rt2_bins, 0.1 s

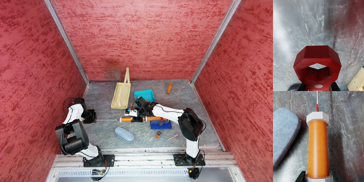R 268 84 84, -1 62 -78, 100 2 0, 36. L 264 375 81, 11 -22 -97, 99 -2 12, 28. Camera -116 51 888, 64 0 -77, -1 -100 0

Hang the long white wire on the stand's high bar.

0 128 128 128 128 128 128 255 128 128 128 128 128 128 255
